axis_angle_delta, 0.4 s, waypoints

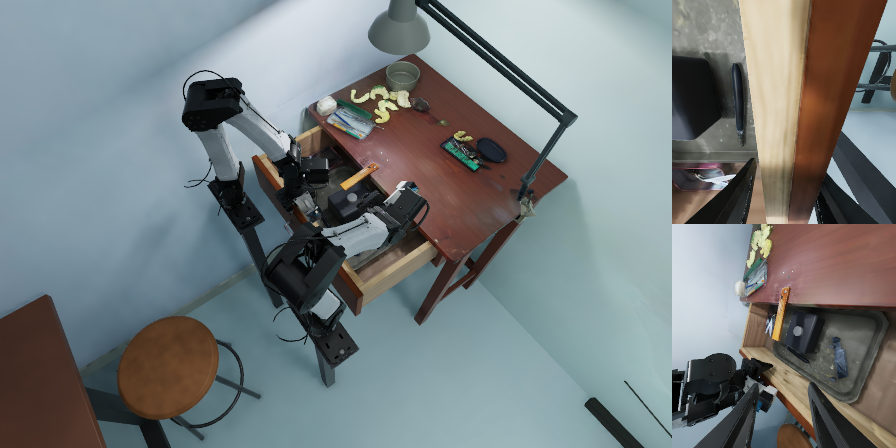R 276 -69 110, 29 74 -60, 24 -67 -70, 52. L 154 127 -41, -1 1 -100, -100 -1 1, 54. Camera -129 -483 1002, 29 41 -87, 81 -58 -1

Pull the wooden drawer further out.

right position: -0.2 1.7 -0.8; rotation: 0.92 0.11 0.38 4.9; gripper: 5.2
left position: -0.2 0.0 0.0; rotation: 0.98 0.14 -0.16 0.4; gripper: 3.4
